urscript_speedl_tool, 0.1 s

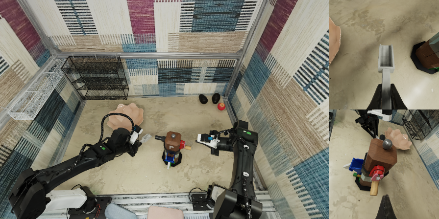R 151 646 343, -80 48 36, 20 -36 91, 0. L -150 763 396, 47 70 54, 77 -4 -63, 12. Camera 893, -1 77 64, 100 1 0

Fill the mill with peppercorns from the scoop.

speedl(in_tool([0.000, 0.000, 0.000, 0.00, 0.00, 0.00]), a=5) # right
rq_move(255) # right
speedl(in_tool([0.016, -0.040, 0.225, -0.17, 0.09, 0.17]), a=5) # left
rq_move(254) # left
